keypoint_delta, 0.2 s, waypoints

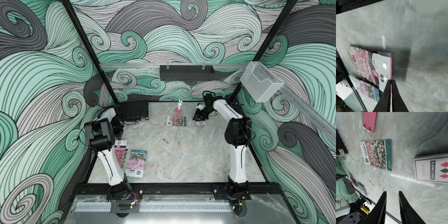R 215 699 509, -50 87 1, 87 50 -5, 22. L -358 745 369, -3 93 -36, 0 36 93, 2. Camera 795, 0 77 64, 100 0 0

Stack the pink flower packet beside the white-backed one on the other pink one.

R500500500499500500499500500 L502521496507494483506496492
